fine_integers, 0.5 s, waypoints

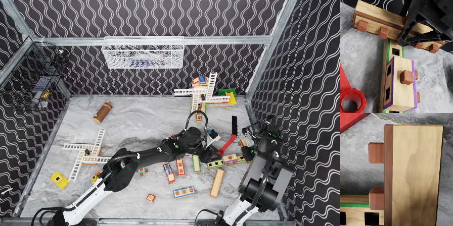R 312 -474 58, 27 -1 -96, 20 -98 7, 43. L 305 -319 78, -3 -92 -40, -90 -15 42, 46. Camera -101 -108 914, 62 1 -79, 1 -100 -1
31191,-47421,5833,30565,3230,4252,4306,30545,-31924,7760,17285,-10958,6858,4564

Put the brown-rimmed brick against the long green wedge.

31215,-47402,5361,30594,3175,4170,17,30546,-31921,7731,17271,-10950,6872,4548
